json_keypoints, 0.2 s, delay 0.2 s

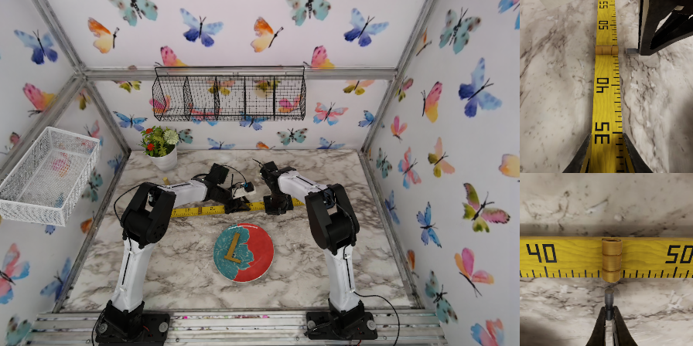R 380 -136 25, 8 0 -100, 12 -99 1, 7. L 418 -18 19, 7 -72 -69, -99 -12 2, 30. Camera -121 -63 884, 63 -1 -77, -1 -100 0
{"right": {"points": [370.7, -135.7, 145.1, 378.4, -122.5, 25.4, 381.7, -148.9, 25.6]}, "left": {"points": [410.1, 68.5, 101.0, 393.8, -21.3, 19.1, 443.1, -15.4, 18.0]}}

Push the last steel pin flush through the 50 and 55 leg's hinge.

{"right": {"points": [376.9, -135.5, 145.2, 384.1, -126.0, 25.4, 386.5, -145.9, 25.7]}, "left": {"points": [409.9, 68.4, 101.1, 408.3, -19.6, 18.9, 428.2, -17.2, 18.5]}}
